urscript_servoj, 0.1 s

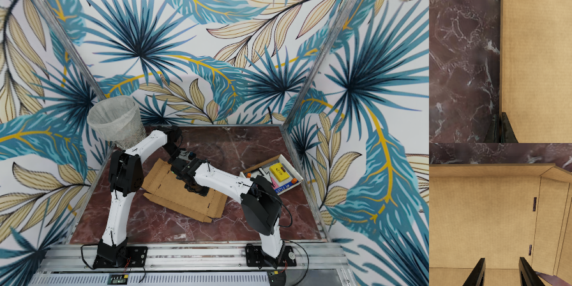R joints 54 113 92 -65 12 75, 253 -8 83, 18 -6 -98, -36 -93 -1, 38. L joints -20 137 119 -75 26 90, 402 87 43, -21 -39 -90, -94 35 6, 3. Camera -38 -64 798, 62 -1 -78, -1 -100 1
servoj([0.9470, 1.9714, 1.6049, -1.1334, 0.2017, 1.3081]) # right
rq_move(153) # right
servoj([-0.3413, 2.3889, 2.0822, -1.3138, 0.4482, 1.5751]) # left
rq_move(247) # left

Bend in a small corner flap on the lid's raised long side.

servoj([0.8185, 1.8616, 1.5431, -1.1293, 0.1203, 1.1795]) # right
rq_move(186) # right
servoj([-0.3444, 2.3961, 2.0879, -1.3144, 0.4322, 1.5702]) # left
rq_move(255) # left
